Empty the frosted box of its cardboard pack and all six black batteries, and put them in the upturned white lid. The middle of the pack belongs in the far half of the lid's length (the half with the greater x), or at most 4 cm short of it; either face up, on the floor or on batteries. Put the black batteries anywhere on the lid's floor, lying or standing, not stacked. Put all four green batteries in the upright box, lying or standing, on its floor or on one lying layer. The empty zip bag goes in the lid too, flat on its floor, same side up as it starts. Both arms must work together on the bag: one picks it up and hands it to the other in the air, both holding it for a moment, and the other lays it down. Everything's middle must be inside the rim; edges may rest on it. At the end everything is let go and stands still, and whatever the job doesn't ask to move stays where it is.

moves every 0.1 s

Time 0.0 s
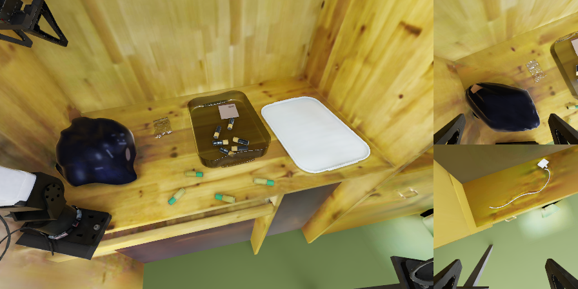C549 R654532315510589545599498483095 L406531356511587549598500479095

R494499496500501500490 L503506502499499500490
R489498491500501500490 L507512504498498500490
R479497484500502499495 L512522507497497501494
R471493478501503498500 L514526511497494501500
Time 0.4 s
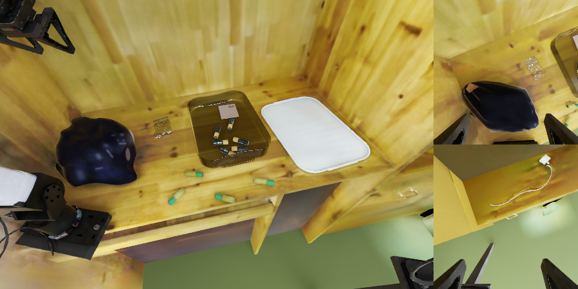C549 R651533312510589544598498482085 L409536356510589545598500478085

R464493474502504498500 L515529514497491501500
R462495473502505499500 L515530517497489501500
R463500473501505500500 L515532519495487501500
R464504474500505500500 L515534519494486501500
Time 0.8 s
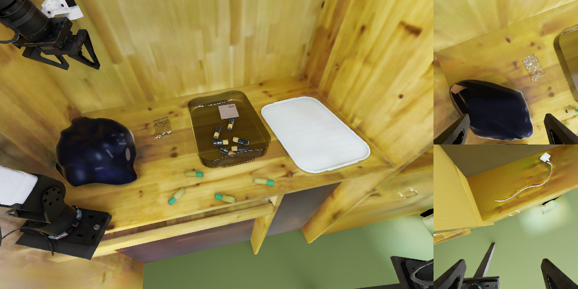C549 R640531305513588546598496480085 L415546358507592539598500483085

R465508474500505501500 L516534518494485501500
R465511473500505501500 L516535517493485501500
R466513473500505501500 L516534516493484500500
R466515473499505502500 L515535516492484500500
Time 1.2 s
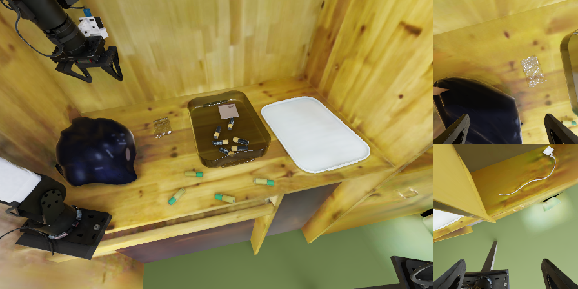C549 R628535296516587546597494477085 L422559364501596530600500495085

R467517474499504502500 L516536514492484500500
R468520474499504502500 L516536513491484500500
R469523474499503502500 L517537512491485500500
R470524474499502502500 L517537512491485499500
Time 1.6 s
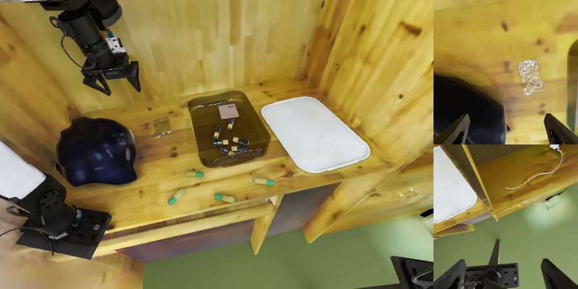C549 R616541288516586548597494478085 L428571367498598518600501508085

R471524474499501503500 L518535513492486499500
R473526476498499503500 L519533513492486498500
R472525478498495504500 L521532514493487497500
R471524480498491504500 L523531514493488496500
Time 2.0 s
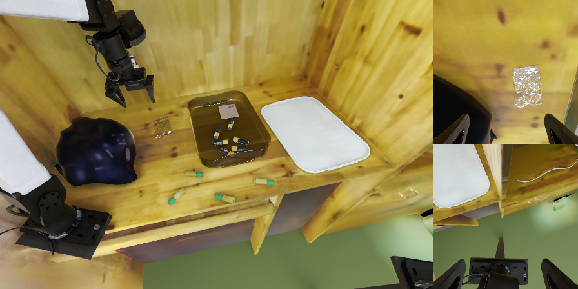C549 R606549282509587549599496488085 L433584371496600508598502519085

R473518486498488504500 L522530513494489496500
R474514492498486503500 L521529512495490497500
R476507506500489502500 L517524509496492497500
R476504517501491502500 L515520507497493497500
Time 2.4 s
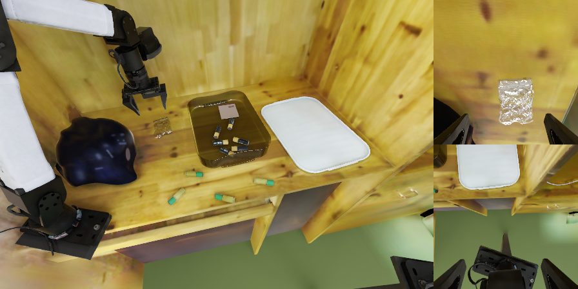C549 R594554280493588547599499517085 L438594374498600503596501527085

R477499528504497502500 L511513505498495498500
R475497535505500501500 L508509504498496498500
R469496537507498501500 L506505503499498499500
R467495537508498502500 L504502502
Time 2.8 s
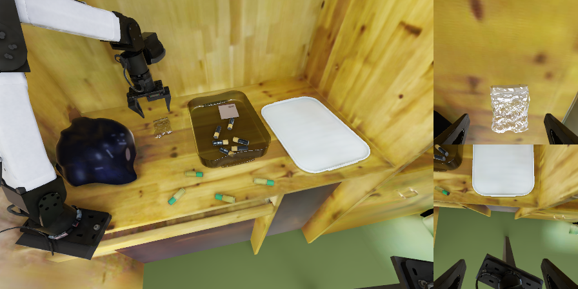C549 R585554288489588546597498526085 L440597375499600503595500530085

R467495536509499503500 L503501501
R466495534509499503500 L503501499
R463496532510499504500 L502501499
R462497531509499504500 L502501498
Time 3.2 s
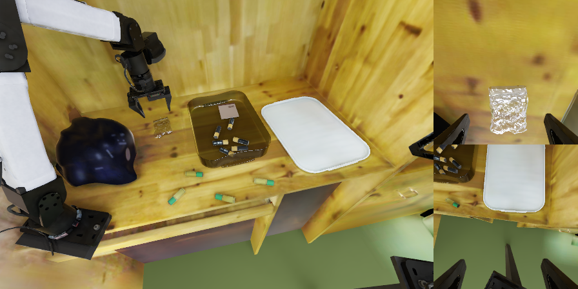C549 R576555295486586549595498531085 L440597376499600503595500530085

R461498530509499504500 L502500499
R460497529510499504500 L501500498
R459499527510499504500 L500500497
R459500525510499505500 L499500497
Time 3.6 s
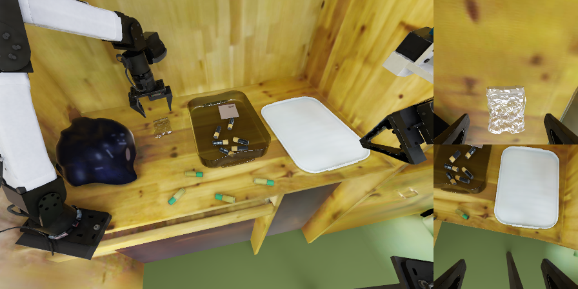C549 R561558303483584552593496536085 L441597376500600502595500531085

R459500524510499505500 L499500497
R458500523510499506500 L499500498
R457502522509499506500
R459503519509500506500
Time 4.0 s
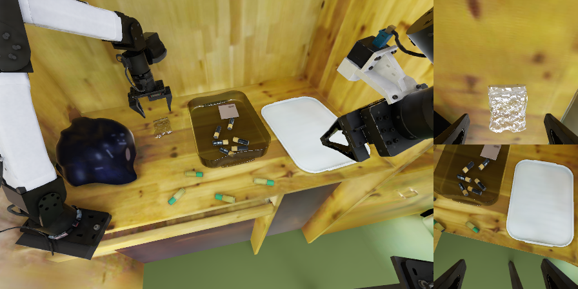C549 R550561308479581555591496540085 L440597375499600501595500531085

R470500515508501505500
R474499513507501505500
R478498512507502505500
R479500511506502504500
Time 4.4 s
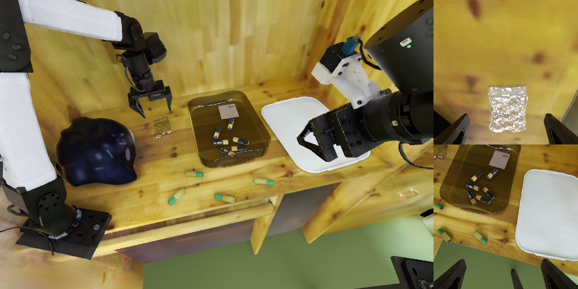C549 R541563311475577558591497542085 L440597375499600501595500531085

R483500508505501503500
R486500508505502503500
R488499507505502503500
R489500506504502503500
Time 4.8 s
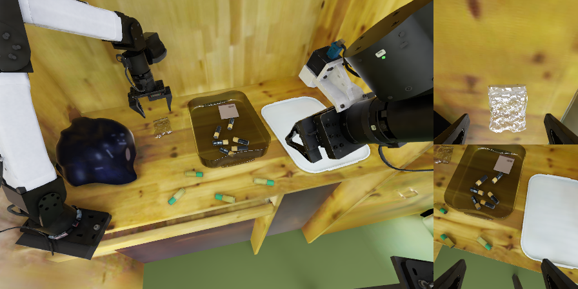C549 R537564312474576560590497543085 L440597375499600501595500531085

R490500505504502502500
R492500505503502502500
R491500505503502502500
R491500505503502502500
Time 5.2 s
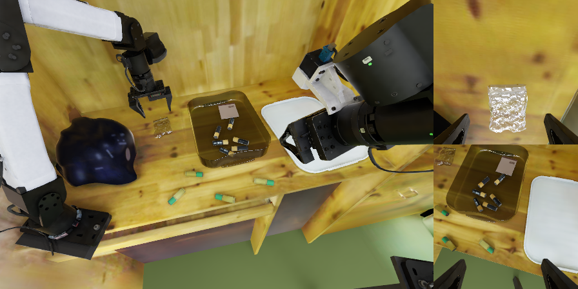C549 R534565313473575561590497543085 L440597375499600501595500531085

R493499504503502502500
R496498504503502502500
R498497504503502502500
R499498503502502501500
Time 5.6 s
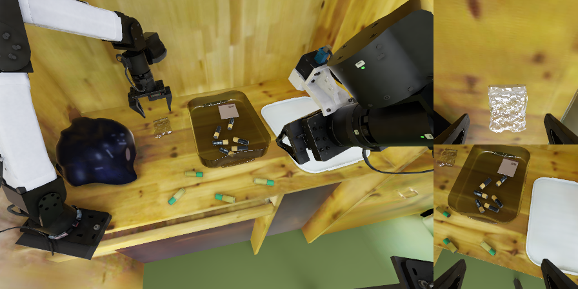C549 R533566313473574561590497544085 L440597375499600501595500531085

R499497503
R499497503
R499497503
R499498502
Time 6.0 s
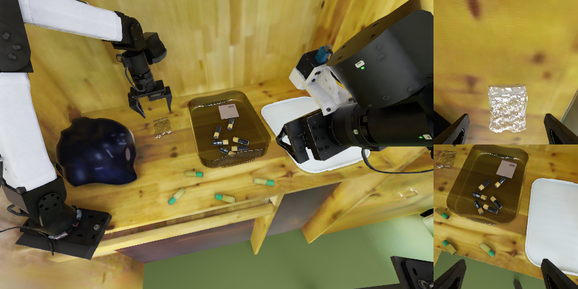C549 R533565314473574562591497542085 L440597375499600501595500531085

R499498501
hold
hold
hold
L500505500500498500500
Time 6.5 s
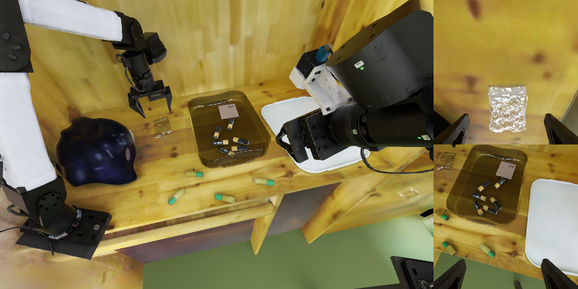C549 R533565314473573563591497542085 L440597375499600501595500531085

L501509500500496500500
L501513500500496500500
L501516501500497500500
L501518502
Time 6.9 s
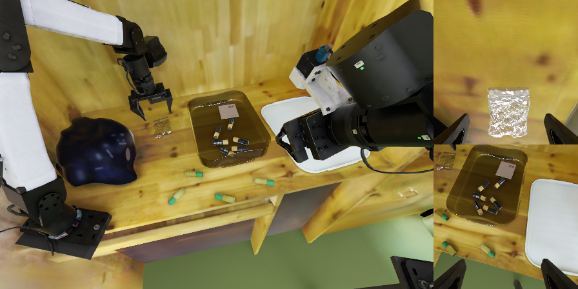C549 R533565314473573563591497542085 L440600375499600502595500533085

L502518502
L502515502
L501514502
L501513501
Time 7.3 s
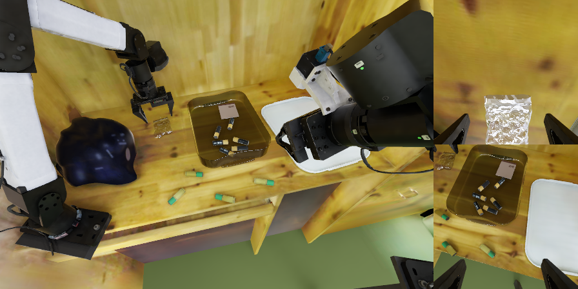C549 R533565314473573563591497542085 L440603375499600502594500533085

L501513500
L501513500
L501513500
L501512500
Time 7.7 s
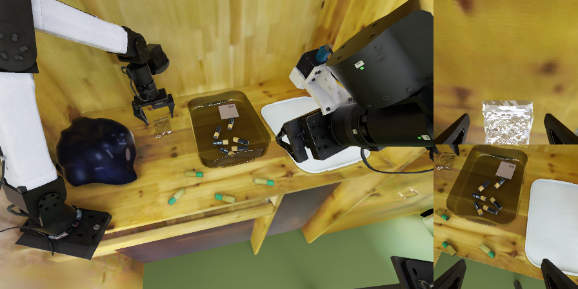C549 R533565314473573563591497542085 L440605375500600502594500533085

L501511500
L501509500
L501507500
L500506499
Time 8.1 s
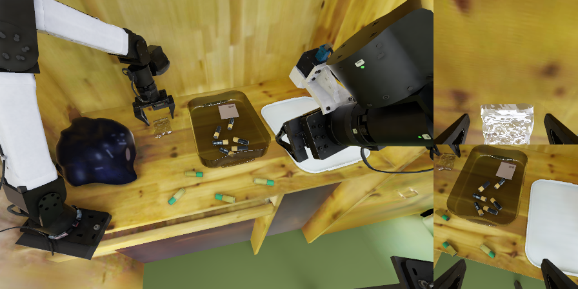C549 R533565314473573563591497542085 L440606375500600502594500533085

L500506499
L500506499
L500506499
L500504499
hold
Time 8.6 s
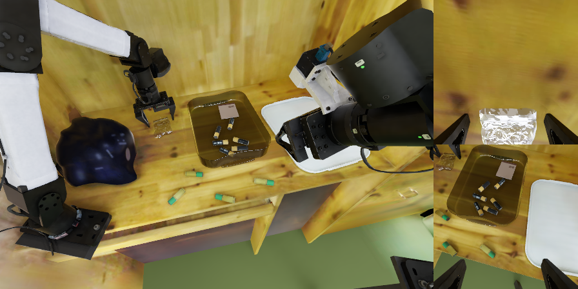C549 R533565314473573563591497542085 L440608375499600501594500534085

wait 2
L500501500
L500503500
L500504500
L500505500
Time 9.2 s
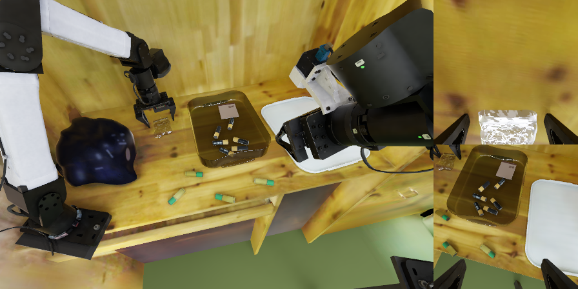C549 R533565314473573563591497542085 L440609375499600501594500534085

L500505500
L500505500
L500506500
L500500500
L500500500
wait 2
L501500501500500500460
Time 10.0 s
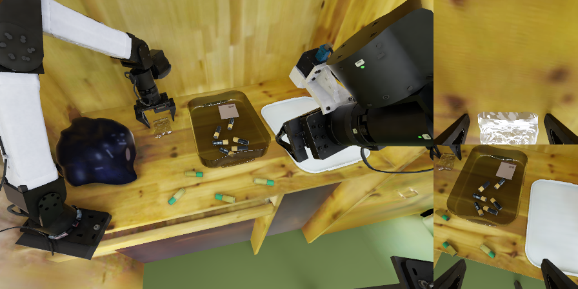C549 R533565314473573563591497542085 L440609375499600501594501534085

L500500501500500500460
L501500501501500500479
L500500501500500500488
L500500501500500500488
L500500501500500500488
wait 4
R494501502 L501493501
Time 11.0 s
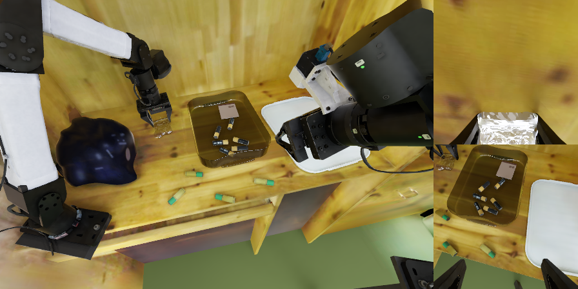C549 R533565314473573563591497542085 L440609375499600501594501534057

R487502505501499501500 L501487501
R477503509502499501500 L502475500
R470504512503499502500 L503465498
R462501516505498504500 L507457494501498499490
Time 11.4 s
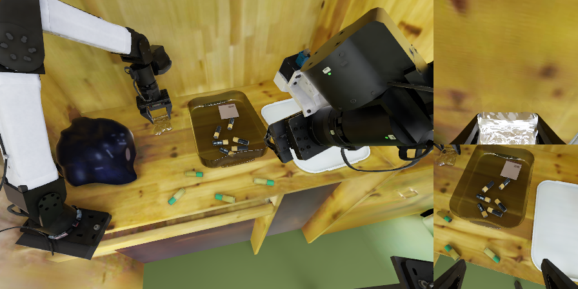C549 R526567316473574562590496544085 L441605376499600500594501534057

R460499518507499505500 L511451490501497499490
R459498520508499505500 L517448486501496499490
R459497520509498505500 L521448484502495499490
R459497521509498506500 L525455480502494499490
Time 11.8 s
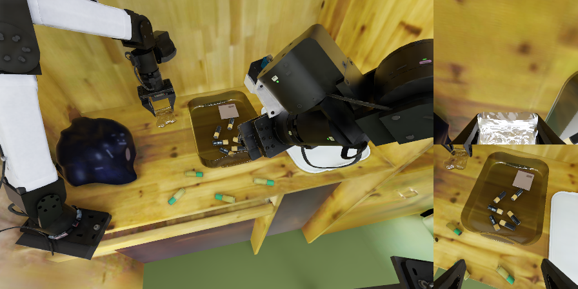C549 R515569319470571563589497546085 L447596374499600500594501535057

R460497522509498506500 L526461477501493499490
R459497522509498506500 L527466476501493499490
R459497522509498505500 L528468478501492499490
R461498521509499505500 L529470478502492498490
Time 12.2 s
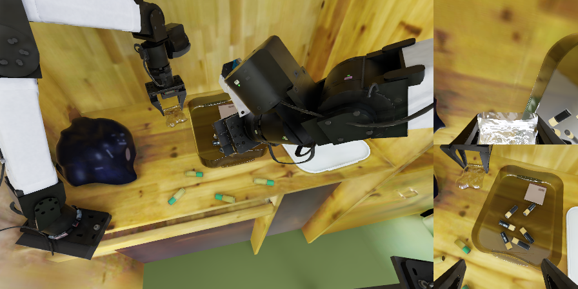C549 R502571326465566566587498549085 L458590367498600500592502539057

R464499521508499504500 L530471478502491498490
R472500519507500504500 L530475477501491498490
R479501517506500503500 L528477479501492499490
R487500513505500502500 L519481485501493499490
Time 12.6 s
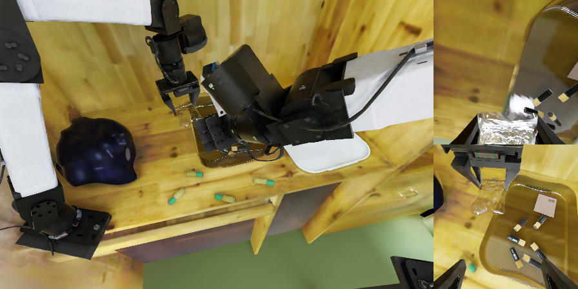C549 R493573330462563568587498550085 L470584360499600502590500543057

R492499511504501502500 L514486487500493500490
R494498510503501502500 L511491487499494501490
R496499510503501502500 L511492488499495501490
R496500509503501501500 L508493490499496501490
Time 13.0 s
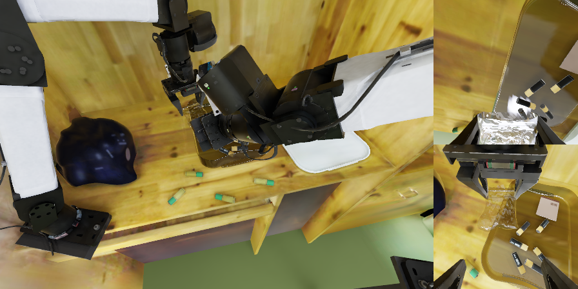C549 R491573331461562568586498551085 L475583357500600502588499547057

R497501507 L507493491
R498501506 L505493493
R499500506 L504493494
R499500506 L505493493
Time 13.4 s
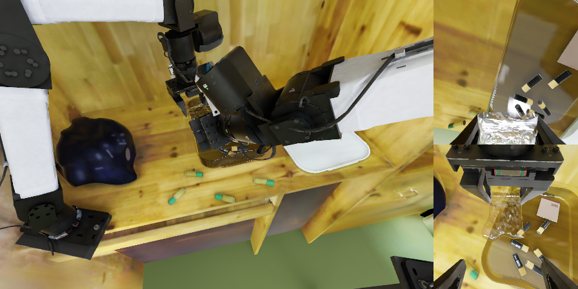C549 R491573331461561569586498551085 L477582356499600502588500548057

R499500504 L502493494
R500501503 L502493494
R501500502 L502493494
R501500502 L502494495
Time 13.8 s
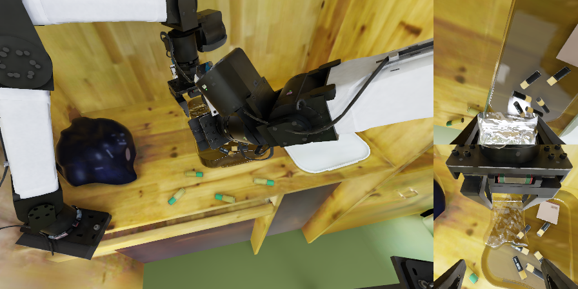C549 R490573332461560570586498550085 L479582355499600502588500548057

L500494496
L498495497
L497494498
L497495498
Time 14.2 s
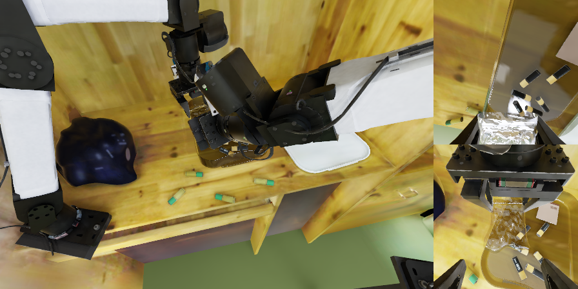C549 R490573332461560570586498550085 L480582354499600502587500549057

L497494498
L498495499
L498495500
L499496500
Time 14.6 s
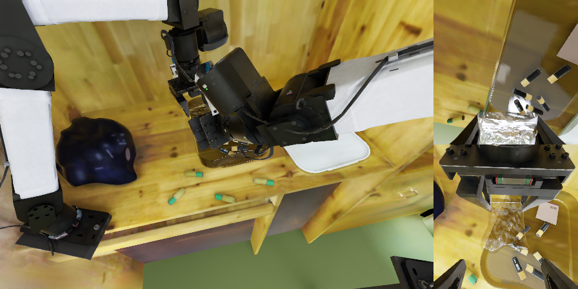C549 R490573333461560570587498550085 L479581354498600501587501549057

L499498500
L499498500
L500498501
L500498501
L500498500
hold
L500498500
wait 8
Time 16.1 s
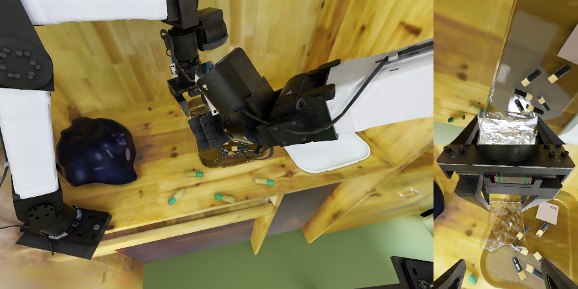C549 R490573333461560570587498550085 L479581354498600501587501549056

hold
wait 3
R499503503
R498506507
R495509511
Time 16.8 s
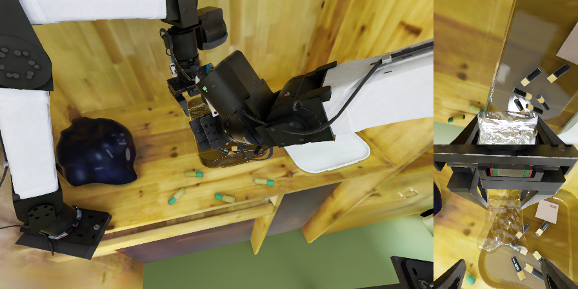C549 R491575333462561570587497550085 L479580354499600501587500549056

R492507513
R488503513
R487499511502498503500
R488495509502498504500
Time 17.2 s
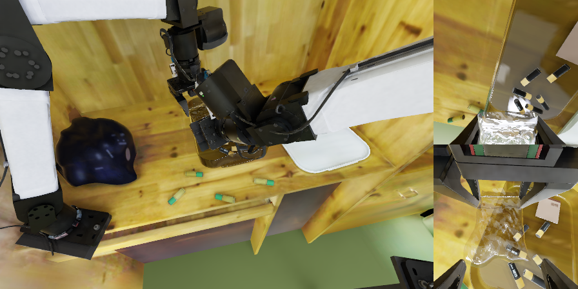C549 R490580337464562570587495549085 L479580354499600501587500549056

R489494508502498504500
R489494508502499504500
R489495508502499504500
R489496507502499504500
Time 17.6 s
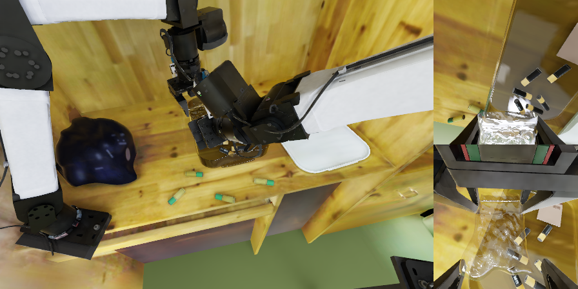C549 R489581339464562570587496549085 L479581354499600501587500549056

R490496506501499504500
R491495506501498504500
R491493506502498504500
R492492504502499503500
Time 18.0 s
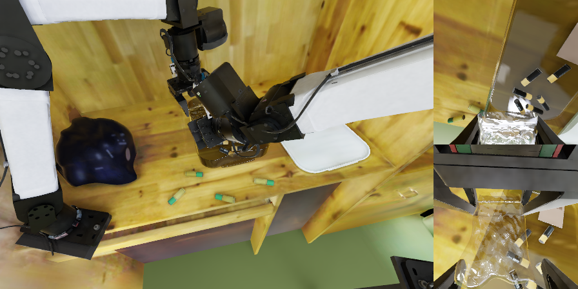C549 R488582340464562570587496549085 L479581354499600501587500549056

R492492503502499503500
R492492502502499503500
R493493501501499503500
R494493501501499503500
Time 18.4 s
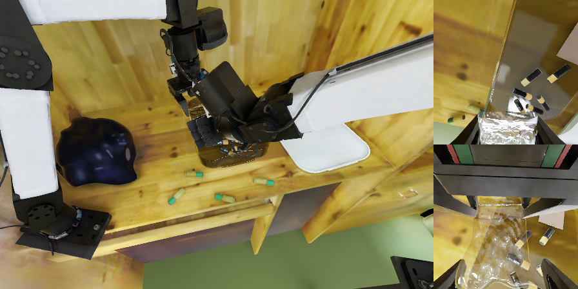C549 R487581341463562570587496549085 L479581354499600501587501549056

R494493501501499503500
R495495500
R497497500
R498499500
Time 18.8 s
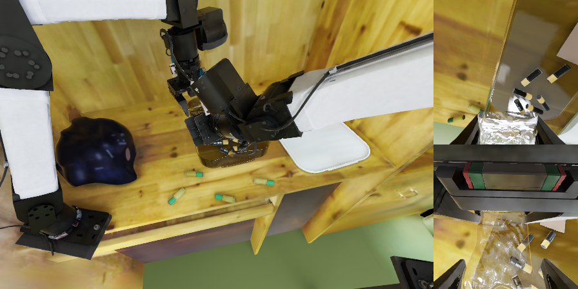C549 R486580341461560570587498549085 L479581354499600501587501549056

hold
hold
R500501499500500499460
R500501500500500499460
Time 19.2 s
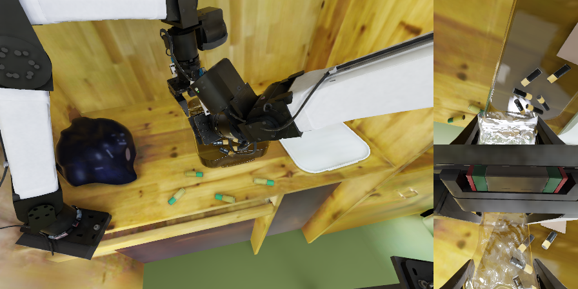C549 R486580341461560570587498550066 L479581354499600501587501549056

R501501500500500499478
R502501501500500499486
R501501500500500499487
R501501500500500499487
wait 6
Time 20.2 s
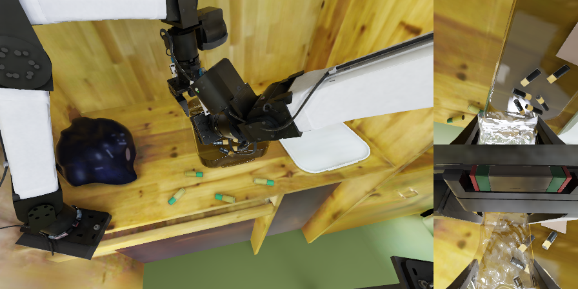C549 R486580341461560570587499550058 L479581354499600502587500549056

L499500500500499500530
L499500500500499500530
L499500500500499500520
R500498500
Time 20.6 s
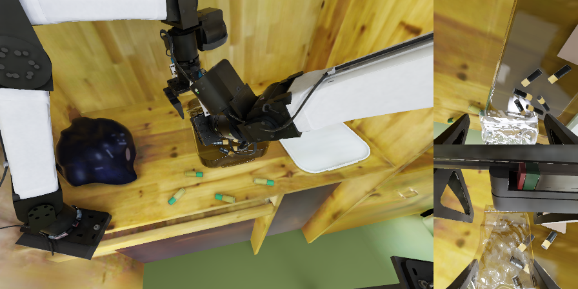C549 R486580341461560570586497551058 L479581354498600501587501549085

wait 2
R506499496 L498493502
R512499492 L495488503
R524501491 L488480500500501499500
R534498492 L484473497501503499500
R537487499502502504490 L477470491501507498500
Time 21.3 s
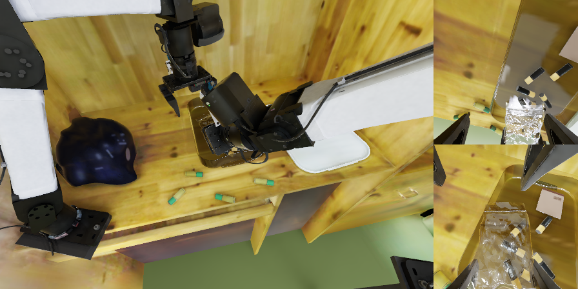C549 R494586338465565568586494550058 L476577353499600502588500548085

R538480508503503507490 L471474484500510499500
R537481513504503507490 L468483477499514501500
R537486514503503506490 L469489476499517501500
R536490513503502505490 L471492476499519501500
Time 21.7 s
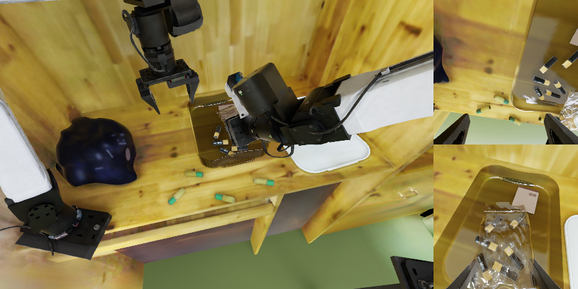C549 R507584342468563571590495544058 L466570345499600502593500537085

R535491513502502505490 L472492477499521500500
R535490514502502505490 L473491478500522500500
R534489515503502505490 L473492477500522500500
R534489515503502504490 L473493476499522500500
